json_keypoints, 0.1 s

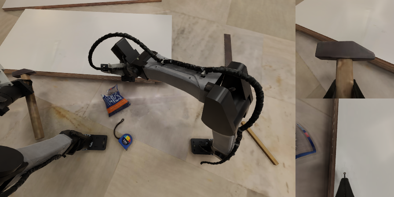R 349 145 96, 33 52 -79, 92 1 39, 1. L 255 572 144, 73 34 -59, 41 -91 -2, 22. Camera 59 -1 563, 31 2 -95, 3 -100 -1
{"right": {"points": [308.7, 82.5, 190.6, 339.0, 144.6, 91.9, 358.5, 144.8, 100.3]}, "left": {"points": [166.7, 531.0, 214.3, 263.4, 553.1, 143.5, 246.2, 591.0, 144.2]}}

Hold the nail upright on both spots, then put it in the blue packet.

{"right": {"points": [322.7, 87.6, 216.4, 347.2, 156.6, 120.8, 365.3, 158.8, 129.2]}, "left": {"points": [152.4, 542.5, 203.3, 244.1, 585.1, 138.0, 235.3, 603.0, 140.3]}}
